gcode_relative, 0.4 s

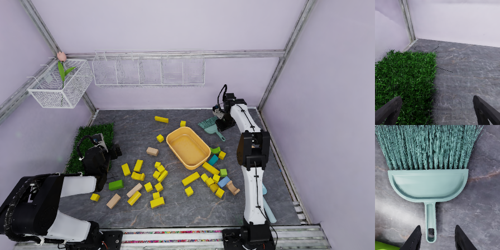R 527 -270 54, 21 9 -97, 46 -89 2, 42. L 398 342 101, 92 24 -30, 25 -97 -1, 92. Camera -53 -63 790, 64 -1 -77, -2 -100 -1

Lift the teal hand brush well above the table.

T1 G91 G1 X0.2 Y0.2 Z0.7 A0.1 B-0.1 C0.0 S42.3
